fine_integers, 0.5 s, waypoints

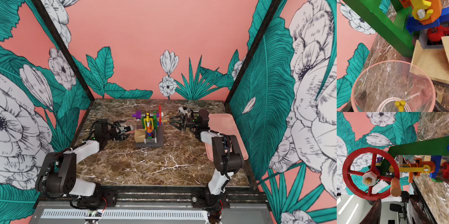R 368 -86 219, 10 99 0, -1 0 -100, 38. L 381 194 119, 68 -56 -47, -71 -34 -62, 79. Camera -122 -60 910, 63 -1 -78, 1 -100 2
36830,-8635,21927,-15689,841,-759,3780,38138,19414,11922,-19698,17772,-15930,7898

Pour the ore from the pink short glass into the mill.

36828,-8639,21927,-15690,847,-755,3822,38136,19203,12518,-18372,18266,-14451,7206
